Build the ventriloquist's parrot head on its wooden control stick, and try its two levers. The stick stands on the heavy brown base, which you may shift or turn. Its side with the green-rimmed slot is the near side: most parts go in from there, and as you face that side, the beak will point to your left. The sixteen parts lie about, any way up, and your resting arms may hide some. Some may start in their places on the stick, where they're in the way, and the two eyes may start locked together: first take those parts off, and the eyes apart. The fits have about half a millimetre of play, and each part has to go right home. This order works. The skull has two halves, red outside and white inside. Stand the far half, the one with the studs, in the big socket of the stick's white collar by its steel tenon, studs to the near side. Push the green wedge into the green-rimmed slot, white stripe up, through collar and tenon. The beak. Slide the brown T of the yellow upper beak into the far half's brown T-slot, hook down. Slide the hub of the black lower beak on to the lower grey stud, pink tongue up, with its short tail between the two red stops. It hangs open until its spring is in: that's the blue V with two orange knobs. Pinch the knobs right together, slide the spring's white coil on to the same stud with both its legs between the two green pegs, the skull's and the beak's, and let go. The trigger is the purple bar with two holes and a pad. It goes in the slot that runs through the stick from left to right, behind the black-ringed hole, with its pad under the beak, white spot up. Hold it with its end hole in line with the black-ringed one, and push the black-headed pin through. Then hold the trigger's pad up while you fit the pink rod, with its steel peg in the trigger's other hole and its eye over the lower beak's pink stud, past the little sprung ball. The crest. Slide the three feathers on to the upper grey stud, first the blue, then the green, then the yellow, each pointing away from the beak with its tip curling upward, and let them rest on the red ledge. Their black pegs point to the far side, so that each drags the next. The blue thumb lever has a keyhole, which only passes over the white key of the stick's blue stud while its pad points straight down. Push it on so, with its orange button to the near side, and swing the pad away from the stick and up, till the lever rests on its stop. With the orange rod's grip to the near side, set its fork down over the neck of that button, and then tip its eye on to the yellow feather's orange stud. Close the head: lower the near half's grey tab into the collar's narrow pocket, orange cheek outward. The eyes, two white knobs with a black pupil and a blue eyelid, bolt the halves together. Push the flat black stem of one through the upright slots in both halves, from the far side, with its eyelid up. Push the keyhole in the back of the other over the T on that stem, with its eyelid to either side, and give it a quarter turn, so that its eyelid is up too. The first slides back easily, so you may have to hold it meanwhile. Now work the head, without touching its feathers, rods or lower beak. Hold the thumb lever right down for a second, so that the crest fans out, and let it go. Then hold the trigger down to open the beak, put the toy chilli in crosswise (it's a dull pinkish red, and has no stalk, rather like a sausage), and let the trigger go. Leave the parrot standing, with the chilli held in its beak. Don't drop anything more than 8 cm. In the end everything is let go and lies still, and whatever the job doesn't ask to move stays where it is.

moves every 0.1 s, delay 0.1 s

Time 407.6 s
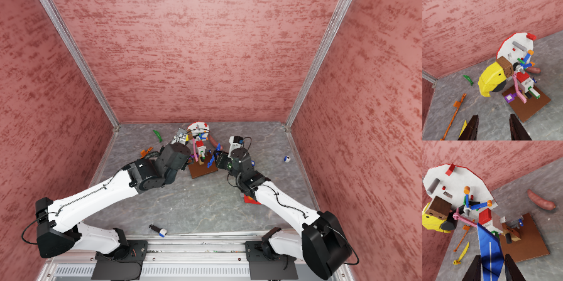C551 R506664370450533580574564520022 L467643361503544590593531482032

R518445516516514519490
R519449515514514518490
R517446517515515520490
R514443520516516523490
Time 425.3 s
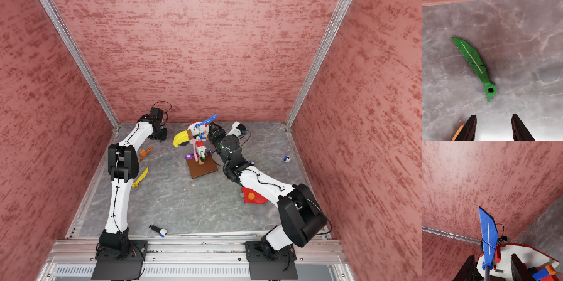C551 R501644390466500594532594512035 L422709428490590542599511500037

L493514500496498499500
L493512498496499499500
L494511496497499499500
L494509497497499499500
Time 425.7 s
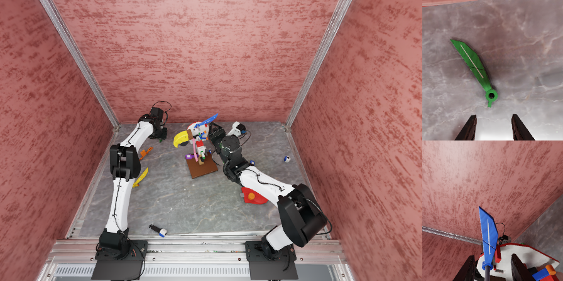C551 R501644390466500594532594512035 L421711430490591541599511500037

L494509497497499499500
L494508497497499499500
L495508497
L497506498
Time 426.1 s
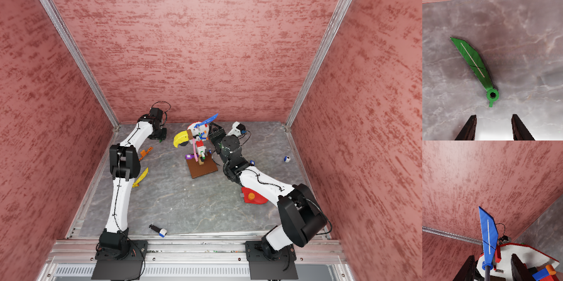C551 R501644390466500594532594512035 L421711429490591540599510501037

L500503499
hold
L501498500
L501498501
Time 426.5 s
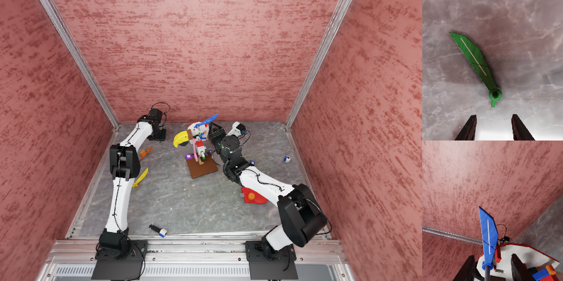C551 R501644390466500594532594512035 L420713429490592538600510501037

hold
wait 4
L500509502500500501500
L500515505
L500520507501500502500
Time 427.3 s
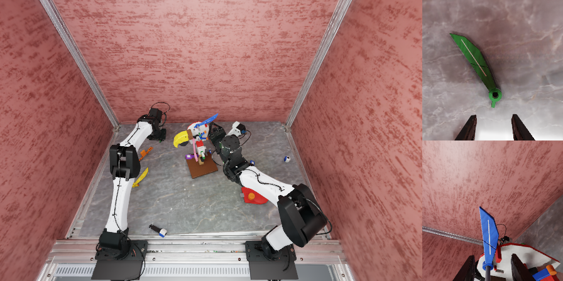C551 R501644390466499594532594512035 L420713429491592538600510501037

L500517507
L500511508
L499508508
L499510507
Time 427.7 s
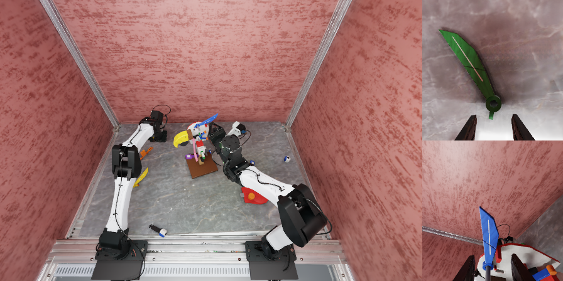C551 R501644390466499594532594512035 L420718430491592538600510501037

L499512507
L499510507
L498507508
L498505507
